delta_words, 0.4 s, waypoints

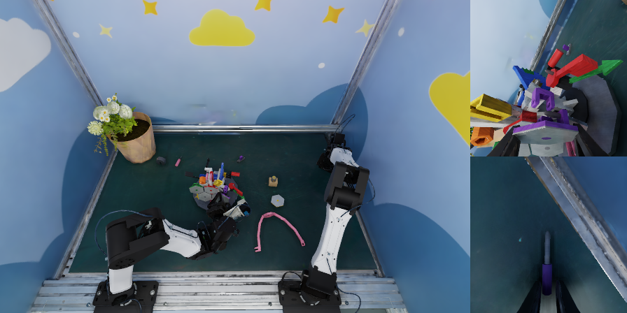R 453 874 646, 24 90 35, 82 0 -57, 14. L -45 773 422, 5 17 98, 47 87 -17, 53. Camera 889, 0 77 63, 100 0 0

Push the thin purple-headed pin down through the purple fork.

R up 6 near 1 tipaway 0 close 14 L right 0 tipaway 0 close 41
